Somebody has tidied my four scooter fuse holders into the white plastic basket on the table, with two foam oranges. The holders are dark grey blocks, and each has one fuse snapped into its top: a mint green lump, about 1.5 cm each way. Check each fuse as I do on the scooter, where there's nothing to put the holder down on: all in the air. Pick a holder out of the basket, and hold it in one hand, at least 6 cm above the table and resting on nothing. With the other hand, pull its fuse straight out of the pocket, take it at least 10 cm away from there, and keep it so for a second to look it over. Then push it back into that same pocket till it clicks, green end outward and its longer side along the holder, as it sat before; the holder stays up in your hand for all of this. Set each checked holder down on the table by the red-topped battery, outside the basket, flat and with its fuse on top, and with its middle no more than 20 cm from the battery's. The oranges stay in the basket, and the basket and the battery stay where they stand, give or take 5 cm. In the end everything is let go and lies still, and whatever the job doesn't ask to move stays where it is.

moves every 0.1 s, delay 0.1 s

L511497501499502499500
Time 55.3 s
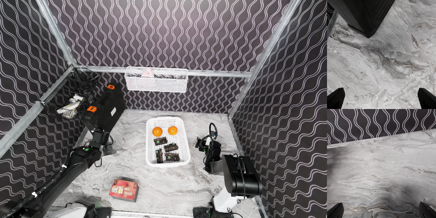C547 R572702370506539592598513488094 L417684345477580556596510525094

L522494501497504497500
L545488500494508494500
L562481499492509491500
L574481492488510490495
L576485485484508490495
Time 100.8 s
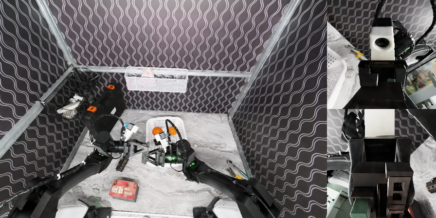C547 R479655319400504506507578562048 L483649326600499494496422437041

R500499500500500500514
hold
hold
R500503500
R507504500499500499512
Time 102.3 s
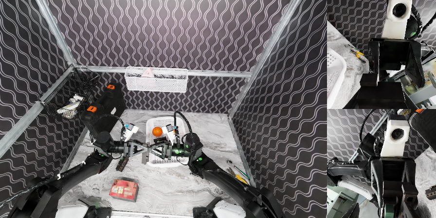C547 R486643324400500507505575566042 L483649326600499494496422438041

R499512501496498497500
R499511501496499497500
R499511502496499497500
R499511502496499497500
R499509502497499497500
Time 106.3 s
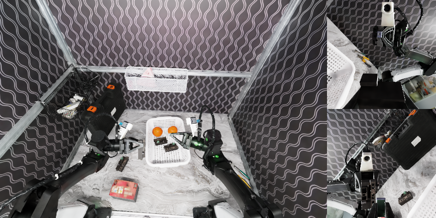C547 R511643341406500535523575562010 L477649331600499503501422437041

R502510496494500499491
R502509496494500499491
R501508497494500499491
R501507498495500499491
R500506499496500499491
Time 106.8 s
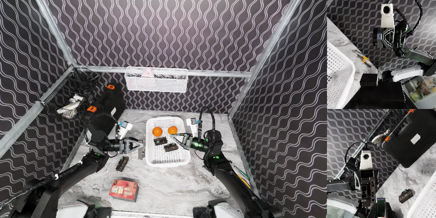C547 R511645340406502535524577559010 L477649331600499503501422437041

R500504499
hold
hold
hold
hold
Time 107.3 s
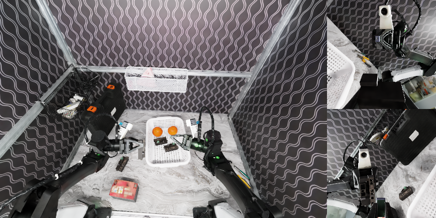C547 R511646339406503534524578558010 L477649331600499503501422437041

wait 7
R495499495501496500491 L501500499
R491500490501492500491 L502500498500501500490
R483500480501486501491 L505500495500502500490
R476500473500481501491 L507501493500504500490
R469501469500478501491 L509501491500505500490
R466501468500477501491 L509501491500505500490
R467499473501479501491 L509501492500505500490
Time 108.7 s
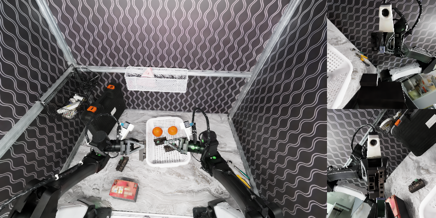C547 R502647330401503514511579560010 L479649329600499499499422437041

R469496477502482501491 L509501492500504500490
R473492485503487502491 L508501494500503500490
R475491490503490502491 L508501496
R479491496503494502491 L506501499
R482492500503496502491 L505501500
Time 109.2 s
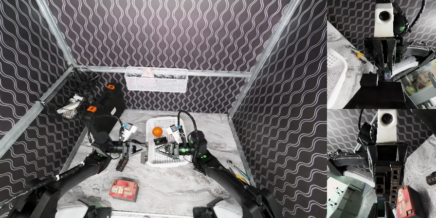C547 R492648322400503495499580560010 L482649325600499495496422438041

R488492503503499502491 L503501502
R492492505503500502491 L503501502
R495492505 L502501503
R495493505 L502501503
R495493505 L502501503
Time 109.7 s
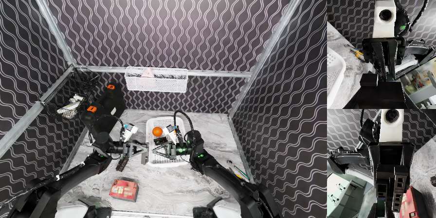C547 R490648322400502493497579561010 L482649325600499494496422438041

R495494505 L502501503
R497495504 L501501503
R498497502 L501500503
R499499501 L500499502
L500498501
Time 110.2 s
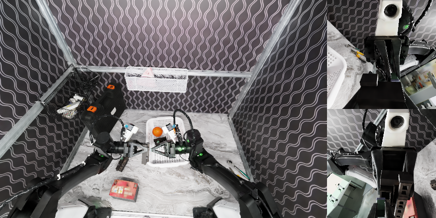C547 R489646323400501493497578563010 L483650326600499495496421438041

L500497501
L500498501
hold
hold
hold
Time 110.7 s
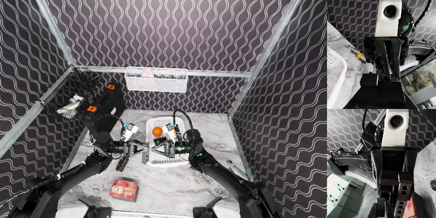C547 R488646323400501493497578563010 L483649326600499495496422438041

R498500501
R496501502
R495501502
R495501501
R496500500
R497499500
R497499501
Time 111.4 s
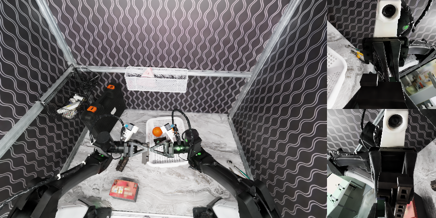C547 R487647323400502493497578562010 L483649326600499495496422438041

R497499500
R499500505500502500491 L500499497501502500490
R500500508500504500491 L501499494501504500490
R500500509500504500491 L501499494501504500490
R501501512500506499491 L501499493501504500490
R501501514500507499491 L501499492501505500490
R501502516499507499491 L501498490501505500490
R501503518499508499491 L501499489502506500490
R502504519499509499491 L501499487502507500490
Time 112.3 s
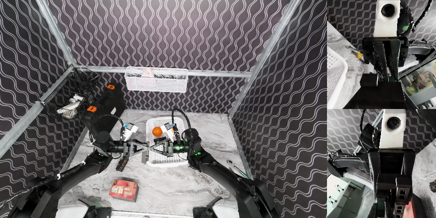C547 R487647325400502495498578562010 L483649326600499495496422437041

R502503516499508499491 L502499487502507500490
R502503516500508499491 L502499487502507500490
R502503516500508499491 L502499487502507500490
R502503516499508499491 L502499487502507500490
R502503516499508499491 L502499487502507500490
R502503516500508499491 L501499488501507500490
R502503515500508499491 L501499488501506500490
R502503515499507499491 L501499488501506500490
R502502515499507499491 L501499488501506500490
R500503513500507499491 L502499488501506500490
R499503511500507499491 L503499488501506500490
R497503509500507499491 L504499489501506500490
R495504507499507499491 L504499489500506500490
R494504505499507498491 L505499489500505500490
R493504504499507498491 L505499490500505500490
R492504502499507498491 L506500490500505500490
R490505500499506498491 L507500490500505500490
